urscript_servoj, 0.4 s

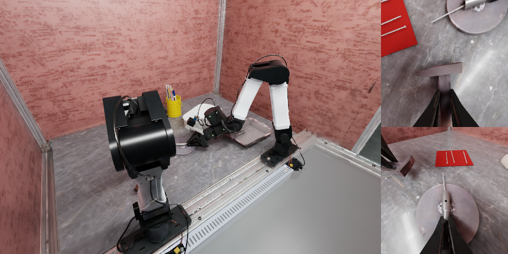R joints 42 108 32 44 -11 -5, 287 0 24, 48 69 -54, 82 -58 -1, 11. L joints -11 74 33 -27 13 37, 245 213 45, 30 -29 -91, -78 -63 -5, 21. Camera -270 375 561, 69 -47 -55, -57 -82 0
servoj([0.7363, 1.8916, 0.5513, 0.7615, -0.1883, -0.0842]) # right
rq_move(224) # right
servoj([-0.1928, 1.2962, 0.5709, -0.4627, 0.2326, 0.6505]) # left
rq_move(197) # left

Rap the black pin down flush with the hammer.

servoj([0.7371, 1.8900, 0.5529, 0.7800, -0.1842, -0.0874]) # right
rq_move(255) # right
servoj([-0.1857, 1.3736, 0.5100, -0.3610, 0.2600, 0.6123]) # left
rq_move(255) # left
